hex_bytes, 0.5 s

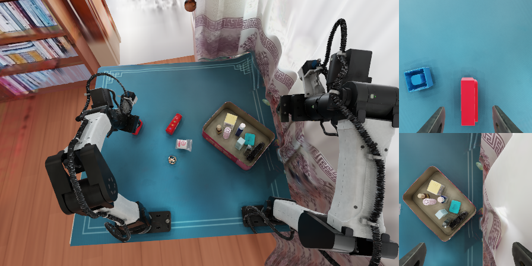R 269 510 291, -6 89 45, 100 3 7, 94. L -283 748 370, 14 90 41, 95 -1 -31, 53. Camera 816, -1 92 39, 100 1 0

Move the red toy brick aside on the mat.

80080080080080080000078F8069337FB80480C6CD
